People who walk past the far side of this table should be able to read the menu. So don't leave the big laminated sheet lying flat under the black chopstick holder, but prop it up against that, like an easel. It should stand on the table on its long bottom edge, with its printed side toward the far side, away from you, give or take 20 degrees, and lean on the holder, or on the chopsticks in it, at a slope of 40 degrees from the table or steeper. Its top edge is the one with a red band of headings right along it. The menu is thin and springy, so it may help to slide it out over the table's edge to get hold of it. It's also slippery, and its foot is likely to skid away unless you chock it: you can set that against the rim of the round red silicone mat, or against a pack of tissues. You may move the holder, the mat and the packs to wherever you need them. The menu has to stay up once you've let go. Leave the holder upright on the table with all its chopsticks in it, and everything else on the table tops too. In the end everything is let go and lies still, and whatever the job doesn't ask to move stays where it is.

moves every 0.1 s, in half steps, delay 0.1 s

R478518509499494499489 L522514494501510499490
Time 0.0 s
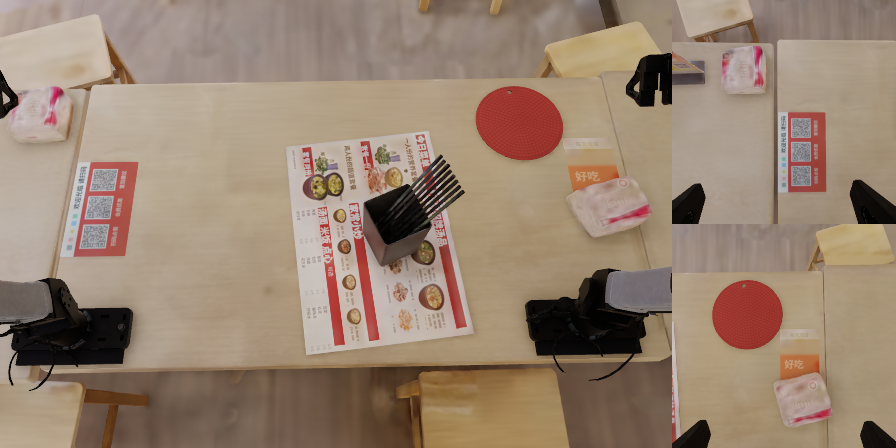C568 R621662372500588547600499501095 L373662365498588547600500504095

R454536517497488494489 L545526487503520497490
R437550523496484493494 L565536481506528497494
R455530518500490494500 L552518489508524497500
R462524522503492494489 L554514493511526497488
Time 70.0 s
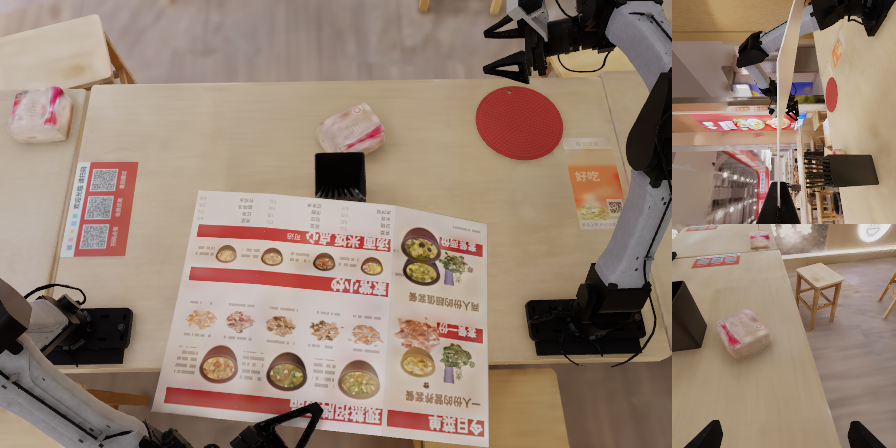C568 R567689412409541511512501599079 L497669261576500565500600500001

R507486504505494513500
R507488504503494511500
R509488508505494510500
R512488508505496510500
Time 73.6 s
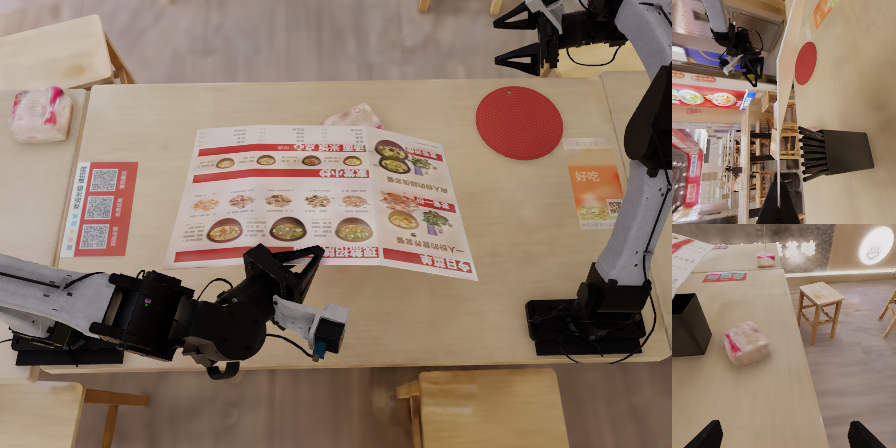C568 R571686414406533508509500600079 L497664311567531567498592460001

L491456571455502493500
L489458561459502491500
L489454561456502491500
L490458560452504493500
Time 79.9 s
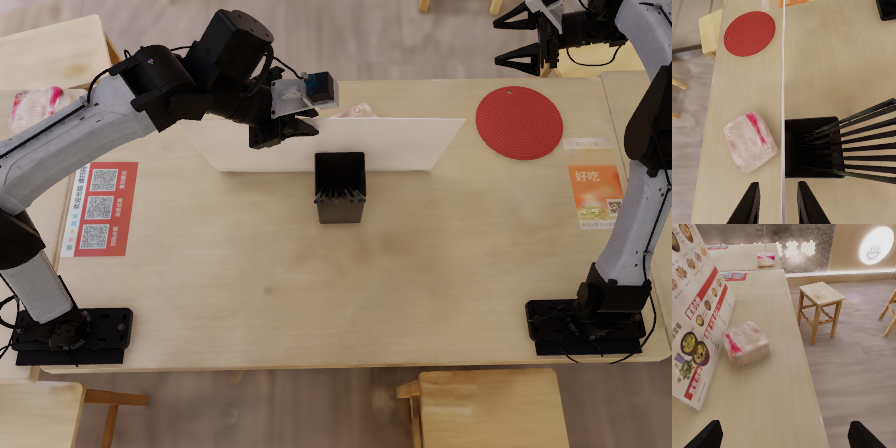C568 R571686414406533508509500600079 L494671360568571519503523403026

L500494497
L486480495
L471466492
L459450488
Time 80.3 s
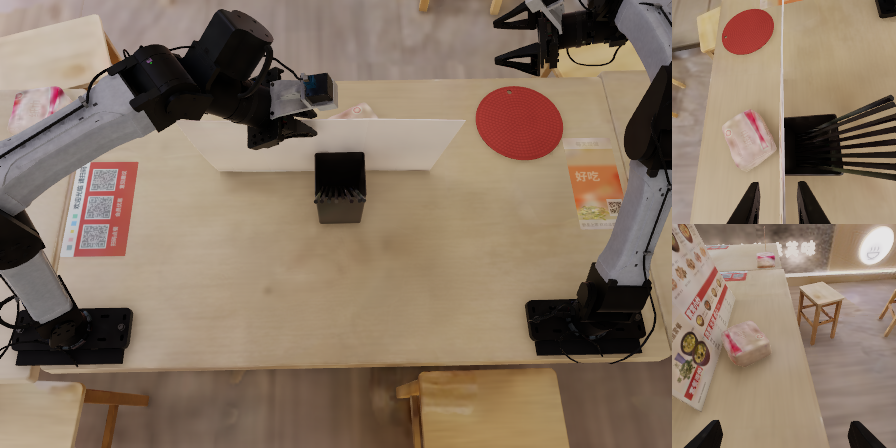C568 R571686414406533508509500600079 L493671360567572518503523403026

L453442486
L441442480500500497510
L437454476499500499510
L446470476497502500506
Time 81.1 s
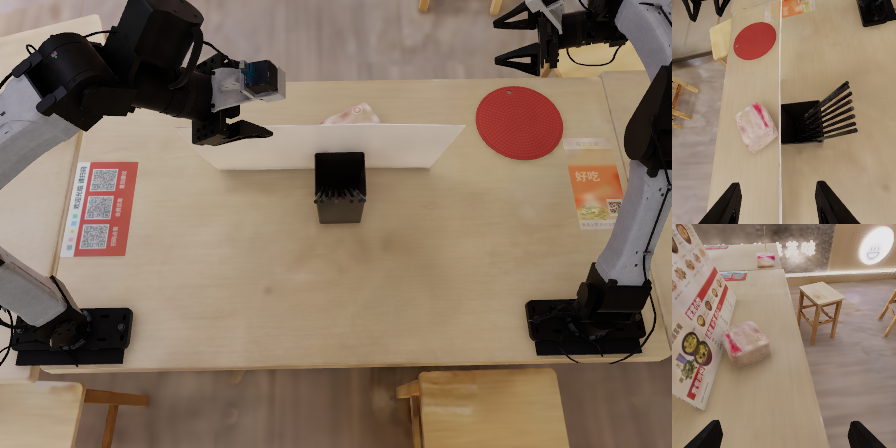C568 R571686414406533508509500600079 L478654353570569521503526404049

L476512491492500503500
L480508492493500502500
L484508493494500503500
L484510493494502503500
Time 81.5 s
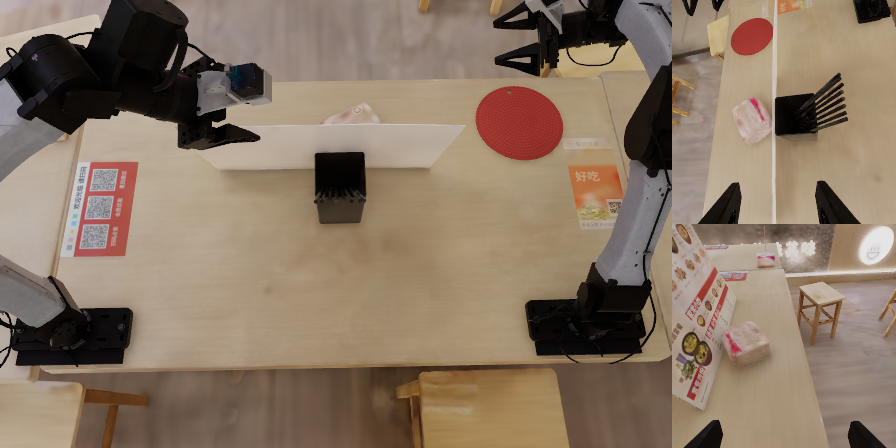C568 R571686414406533508509500600079 L474654351569569520503525403049

L484510493494502503500
L486510495494500503500
L491512497493500502500
L494514500493500502500
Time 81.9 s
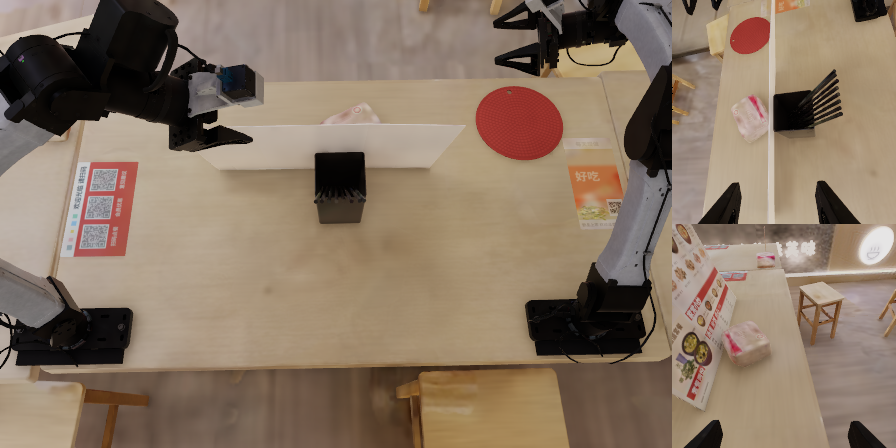C568 R571686414406533508509500600079 L472652350569569520503526403049

L497518503493500502500
L500518503494500503500
L500518503494500503500
L500514503
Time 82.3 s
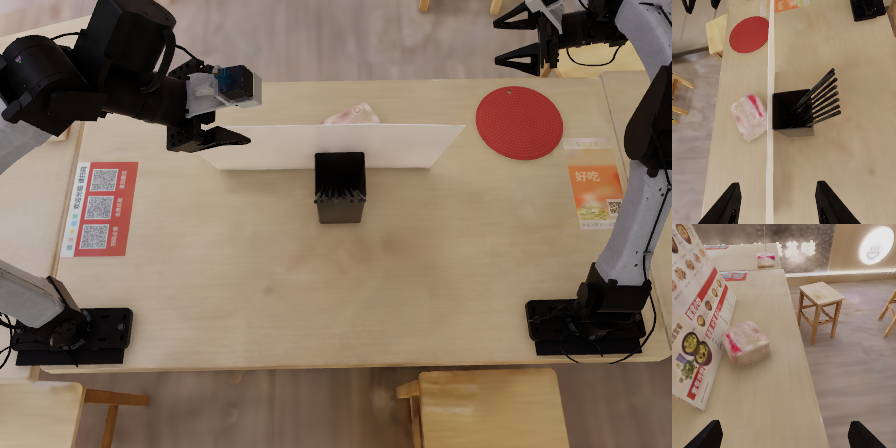C568 R571686414406533508509500600079 L472653349569570520503525403049

L500514503
L502512504
L503510503
L504508501
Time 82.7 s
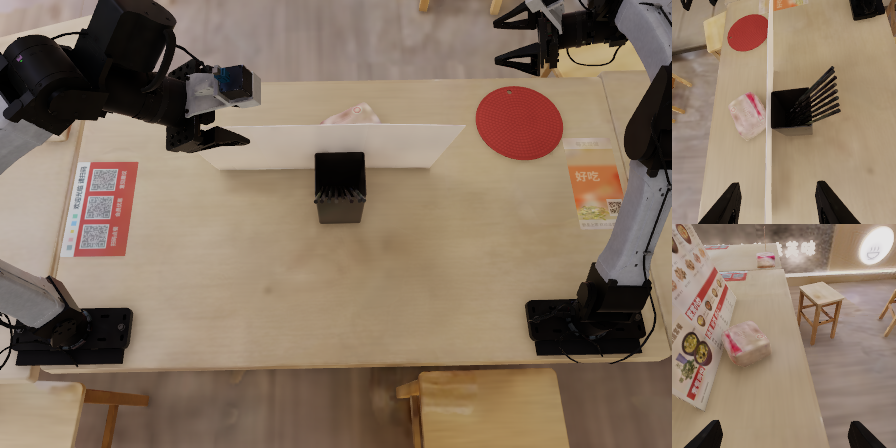C568 R571686414406533508509500600079 L471653349569570519503524403049

L504508501
L503506503
L503506503
L503504503
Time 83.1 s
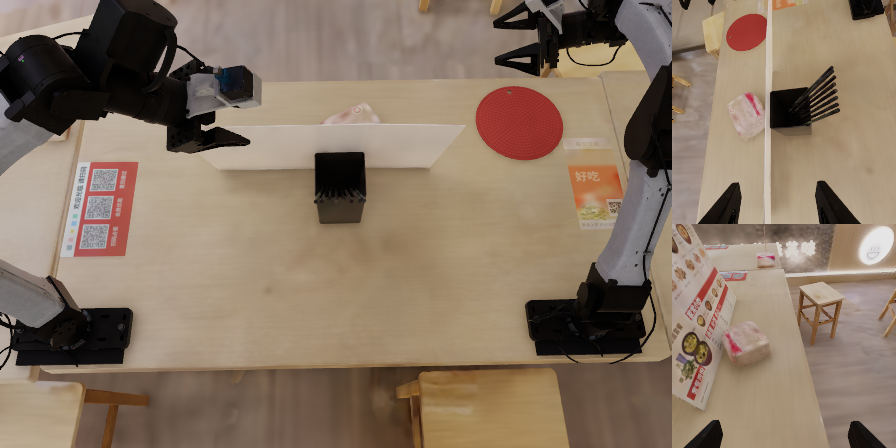C568 R571686414406533508509500600079 L472654349568570519503523403049

hold
hold
hold
hold
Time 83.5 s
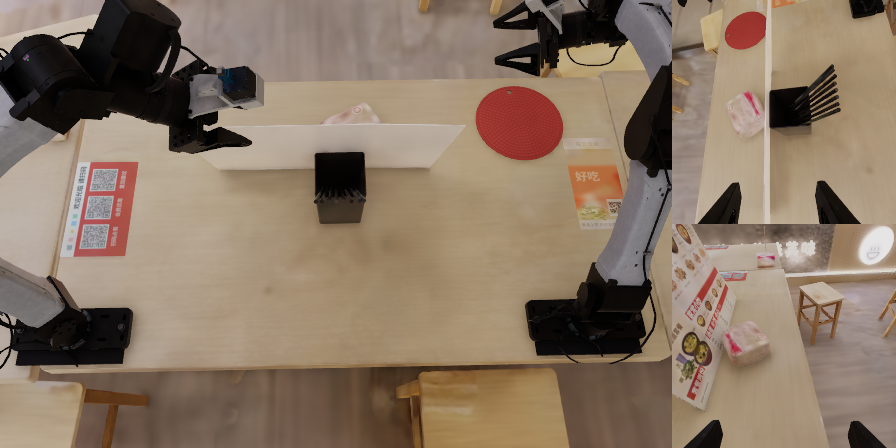C568 R571686414406533508509500600079 L472655350568571518502523403049

hold
hold
hold
hold
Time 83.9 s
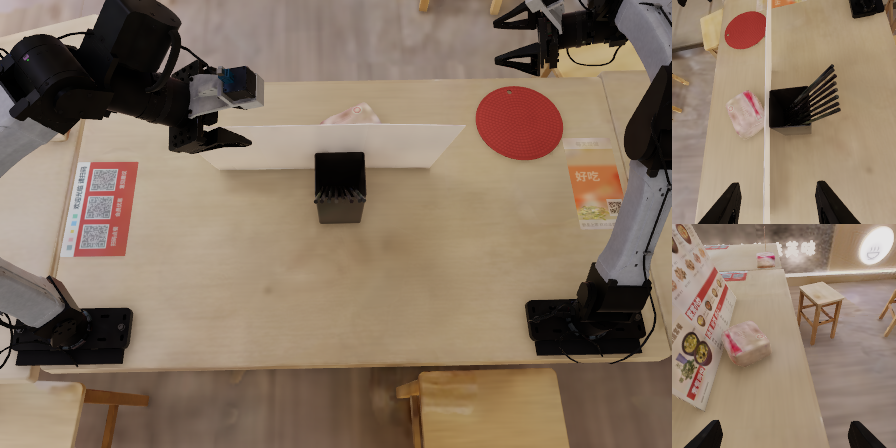C568 R571686414406533508509500600079 L472655350568571518502523403049

hold
hold
hold
hold
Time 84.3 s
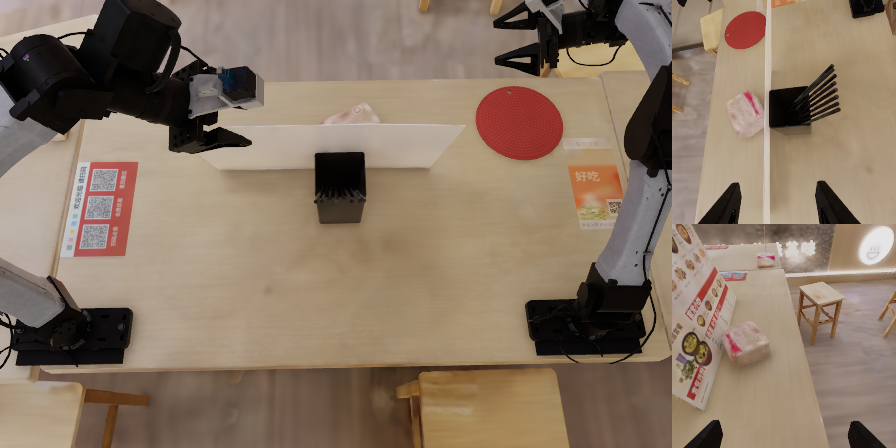C568 R571686414406533508509500600079 L472655350568571518502523403049

hold
hold
hold
hold
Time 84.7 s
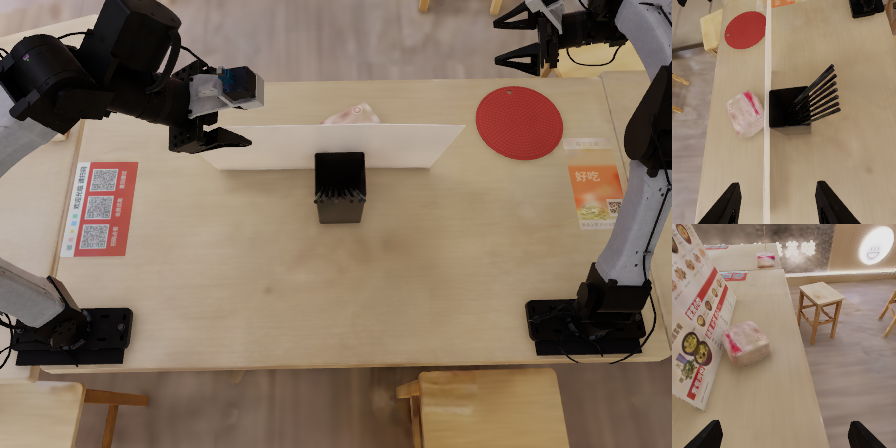C568 R571686414406533508509500600079 L472655350568571518502523403049

done
